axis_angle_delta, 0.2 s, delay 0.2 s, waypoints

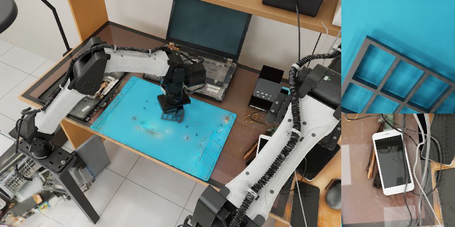R 277 -357 305, 46 0 -89, -2 -100 -1, 94. L 347 10 27, -1 0 -100, 77 -64 -1, 3. Camera -178 -288 809, 53 31 -79, 51 -86 0

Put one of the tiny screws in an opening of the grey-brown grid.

right position: 0.0 0.0 0.0
left position: 0.0 0.0 0.2; rotation: -0.87 -0.45 0.19 0.4; gripper: 0.0
